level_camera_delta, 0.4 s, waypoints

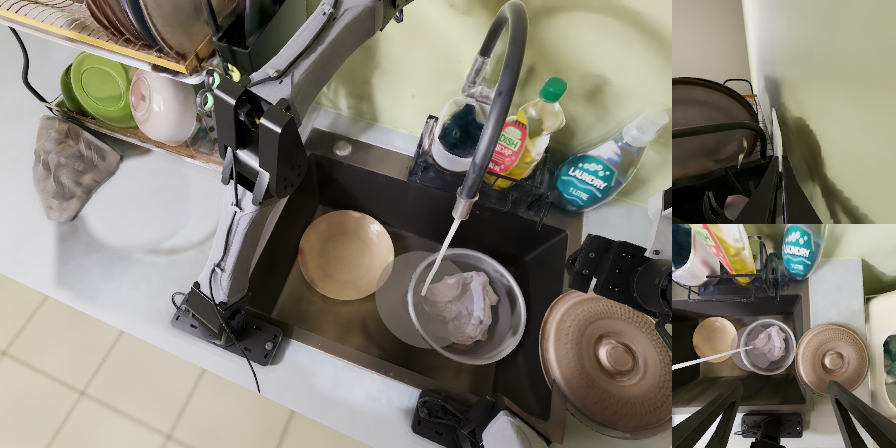R 362 454 147, 17 89 43, 93 1 -38, 92. L -34 283 625, -76 0 65, 65 -2 76, 5. Camera 907, 1 90 43, 100 -1 0

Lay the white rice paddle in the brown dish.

R500500500500500500501 L504453496500507507498
